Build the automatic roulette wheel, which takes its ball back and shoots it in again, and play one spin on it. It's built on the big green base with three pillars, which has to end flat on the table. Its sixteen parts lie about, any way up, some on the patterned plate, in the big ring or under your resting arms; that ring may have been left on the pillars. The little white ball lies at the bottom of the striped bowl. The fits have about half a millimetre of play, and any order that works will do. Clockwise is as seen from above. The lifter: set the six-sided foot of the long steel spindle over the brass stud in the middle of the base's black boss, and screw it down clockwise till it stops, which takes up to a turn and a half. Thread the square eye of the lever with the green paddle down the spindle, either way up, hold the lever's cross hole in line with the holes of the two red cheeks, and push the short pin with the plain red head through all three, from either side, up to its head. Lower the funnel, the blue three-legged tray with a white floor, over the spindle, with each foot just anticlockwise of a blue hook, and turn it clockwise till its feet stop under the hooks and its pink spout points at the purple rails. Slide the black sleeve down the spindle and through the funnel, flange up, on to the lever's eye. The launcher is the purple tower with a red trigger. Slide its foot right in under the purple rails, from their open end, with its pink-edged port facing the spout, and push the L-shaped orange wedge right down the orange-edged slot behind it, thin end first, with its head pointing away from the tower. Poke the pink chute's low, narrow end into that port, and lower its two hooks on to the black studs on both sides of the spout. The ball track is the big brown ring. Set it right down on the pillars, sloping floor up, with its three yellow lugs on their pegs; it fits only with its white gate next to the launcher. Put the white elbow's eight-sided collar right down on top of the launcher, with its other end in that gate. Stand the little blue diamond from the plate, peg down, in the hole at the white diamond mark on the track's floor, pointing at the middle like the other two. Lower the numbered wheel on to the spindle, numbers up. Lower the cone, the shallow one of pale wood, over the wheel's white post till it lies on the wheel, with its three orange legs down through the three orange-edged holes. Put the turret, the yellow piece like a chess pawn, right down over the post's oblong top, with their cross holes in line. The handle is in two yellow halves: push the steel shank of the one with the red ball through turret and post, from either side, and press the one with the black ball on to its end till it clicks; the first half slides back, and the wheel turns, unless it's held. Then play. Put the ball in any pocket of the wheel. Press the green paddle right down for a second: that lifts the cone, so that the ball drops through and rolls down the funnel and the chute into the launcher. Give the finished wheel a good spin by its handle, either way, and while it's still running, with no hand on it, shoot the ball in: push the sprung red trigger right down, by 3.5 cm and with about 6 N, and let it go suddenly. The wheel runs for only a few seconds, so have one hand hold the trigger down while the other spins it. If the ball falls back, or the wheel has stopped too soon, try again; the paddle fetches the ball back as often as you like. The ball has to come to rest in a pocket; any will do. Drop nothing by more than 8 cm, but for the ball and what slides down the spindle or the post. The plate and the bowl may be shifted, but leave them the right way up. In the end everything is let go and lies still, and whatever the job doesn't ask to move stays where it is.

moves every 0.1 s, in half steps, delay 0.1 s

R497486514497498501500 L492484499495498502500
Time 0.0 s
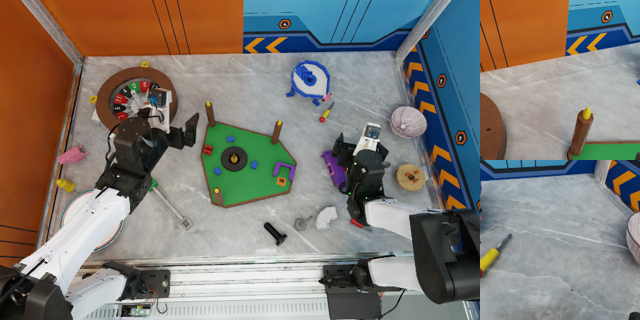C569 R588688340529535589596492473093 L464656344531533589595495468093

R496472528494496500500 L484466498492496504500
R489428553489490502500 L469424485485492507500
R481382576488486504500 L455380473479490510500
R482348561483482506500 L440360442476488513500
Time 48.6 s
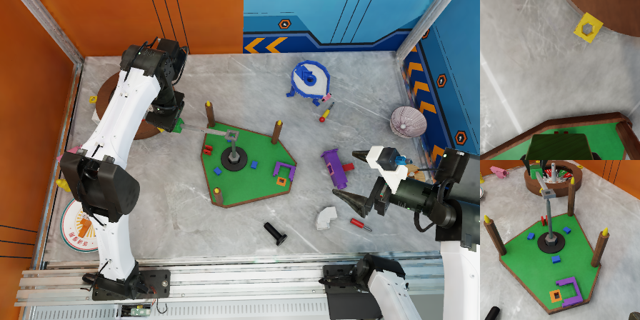C569 R555643298424542549553499585093 L454674342492600501528502596034

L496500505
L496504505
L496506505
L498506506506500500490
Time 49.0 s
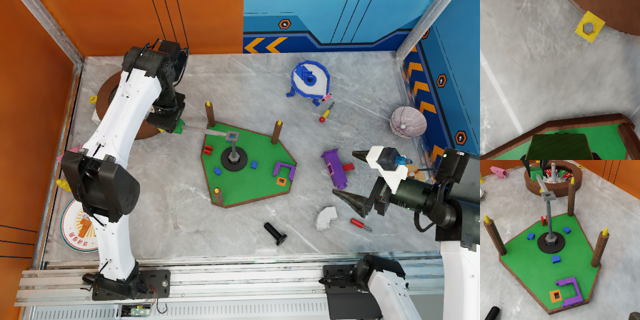C569 R555643298424542549553499585093 L454676342492600500528502596034

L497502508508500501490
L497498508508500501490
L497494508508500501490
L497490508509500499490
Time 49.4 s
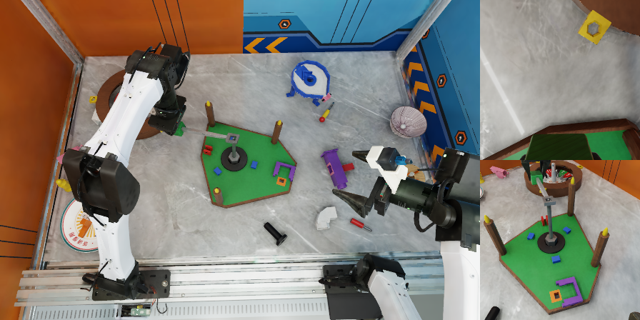C569 R555643298424542549553499585093 L454679342492600499528503596034

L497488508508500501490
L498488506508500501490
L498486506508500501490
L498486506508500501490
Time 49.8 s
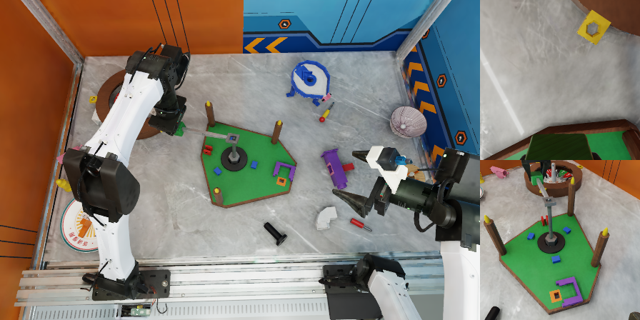C569 R555643298424542549553499585093 L454679342492600499528503596034

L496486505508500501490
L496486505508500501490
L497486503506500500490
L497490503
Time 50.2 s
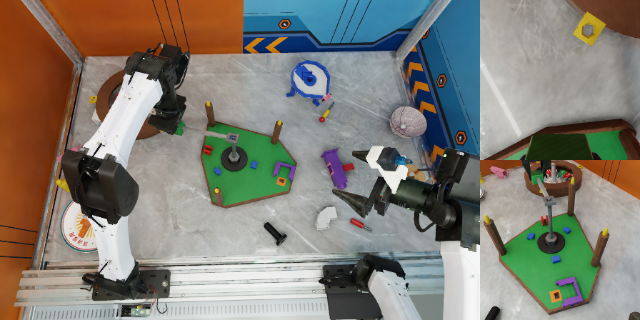C569 R555643298424542549553499585093 L454678343492600502529501596034

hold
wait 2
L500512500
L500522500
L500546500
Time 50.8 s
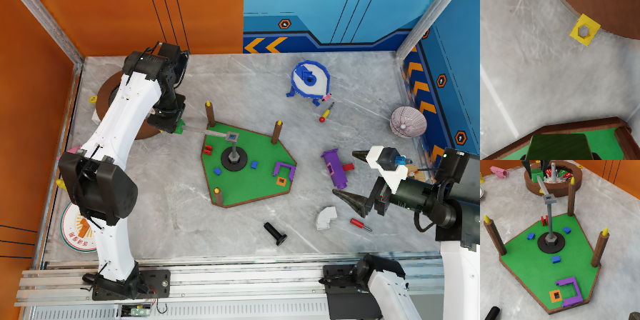C569 R555643298424542549553499585093 L454678343492600503529500596034

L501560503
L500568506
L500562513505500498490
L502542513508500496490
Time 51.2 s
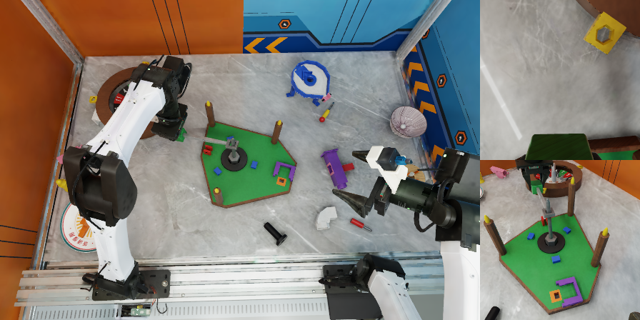C569 R555643298424542549553499585093 L453688341491600500528503596034

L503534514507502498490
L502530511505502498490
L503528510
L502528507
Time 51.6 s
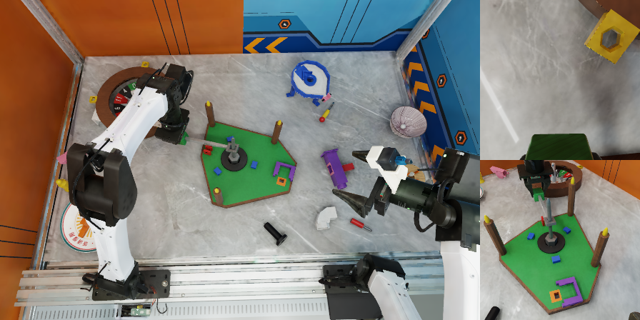C569 R555643298424542549553499585093 L454694342491600502528501596034

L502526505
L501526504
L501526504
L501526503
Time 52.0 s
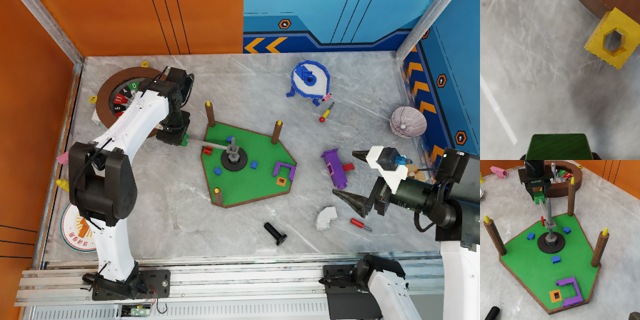C569 R555643298424542549553499585093 L454697342492600503528500596034

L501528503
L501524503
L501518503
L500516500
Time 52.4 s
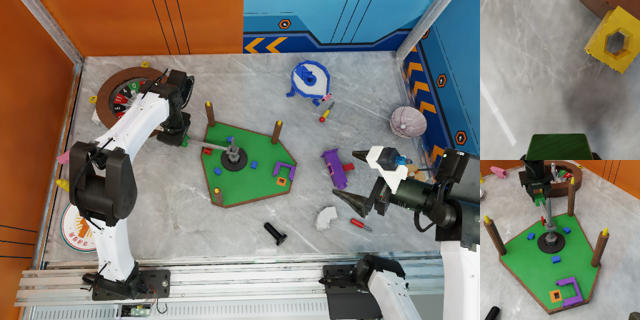C569 R555643298424542549553499585093 L454699343492600504528499596034

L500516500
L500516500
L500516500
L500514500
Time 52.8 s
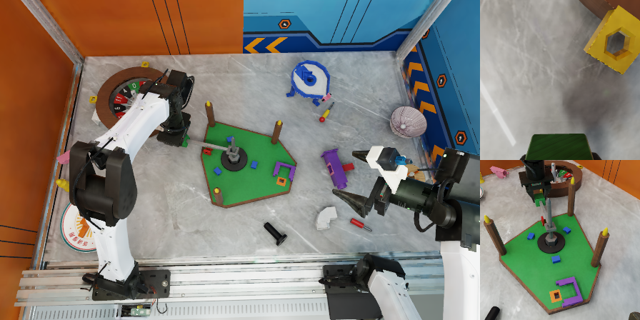C569 R555643298424542549553499585093 L454699343492600504529499596034

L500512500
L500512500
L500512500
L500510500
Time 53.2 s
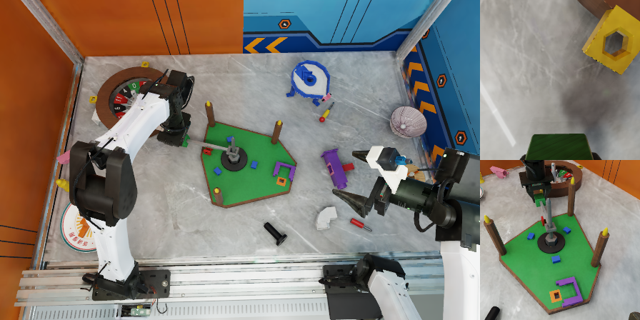C569 R555643298424542549553499585093 L454700343492600504529499596034

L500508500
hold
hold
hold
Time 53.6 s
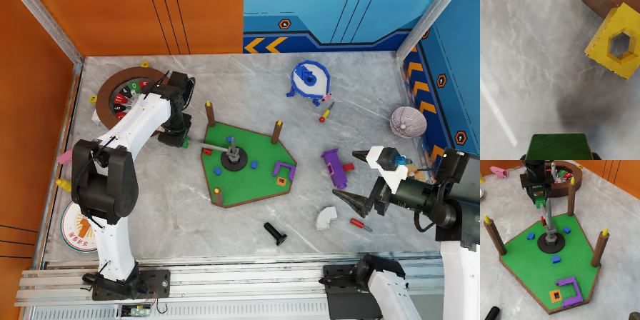C569 R555643298424542549553499585093 L454701343492600503529500596034

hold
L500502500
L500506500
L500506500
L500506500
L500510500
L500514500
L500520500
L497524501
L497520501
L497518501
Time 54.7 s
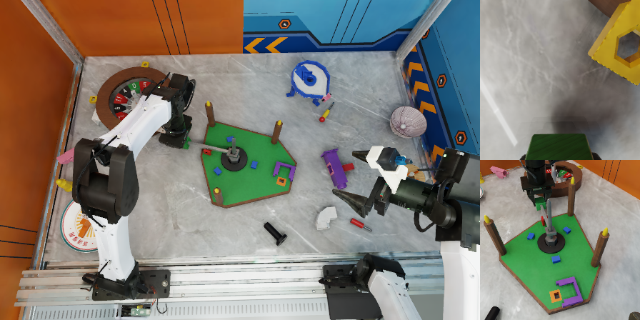C569 R555643298424542549553499585093 L454704343492600502529500596034

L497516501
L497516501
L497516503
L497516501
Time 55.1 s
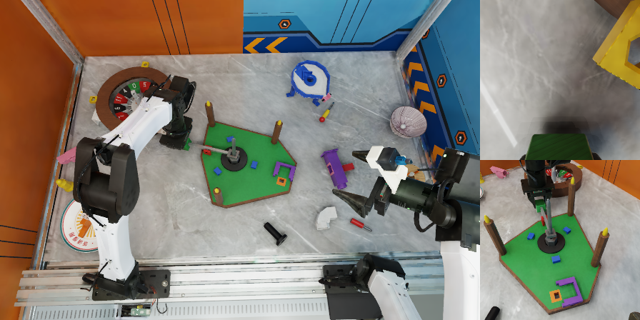C569 R555643298424542549553499585093 L454706343492600503529500596034

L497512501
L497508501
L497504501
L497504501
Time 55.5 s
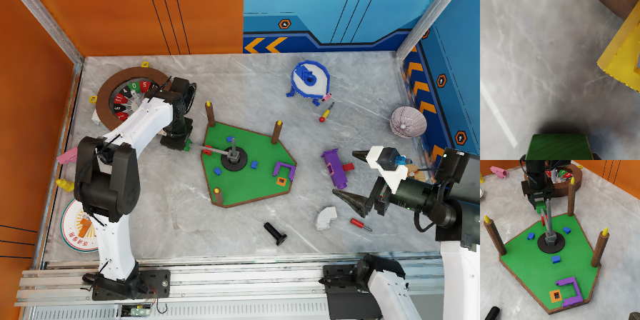C569 R555643298424542549553499585093 L454707343492600503529500596034

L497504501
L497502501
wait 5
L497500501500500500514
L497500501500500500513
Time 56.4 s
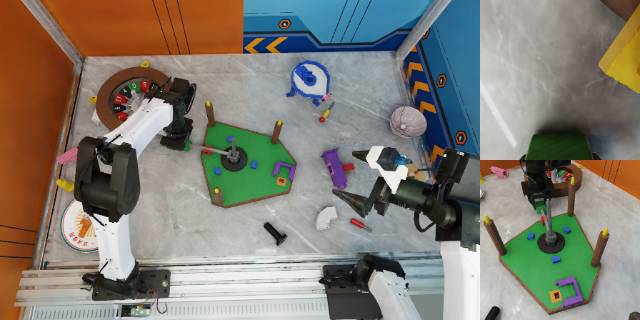C569 R555643298424542549553499585093 L454707343492600503529500596034

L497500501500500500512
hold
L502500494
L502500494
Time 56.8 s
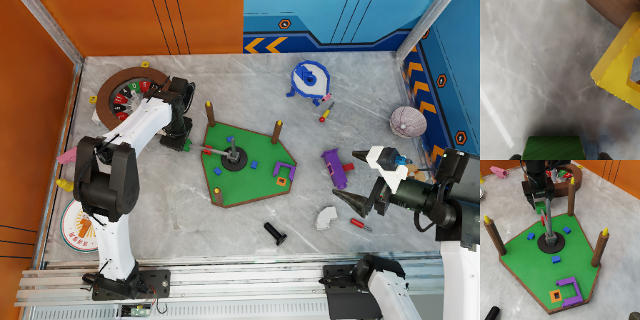C569 R555643298424542549553499585093 L453707344493600504528498596046

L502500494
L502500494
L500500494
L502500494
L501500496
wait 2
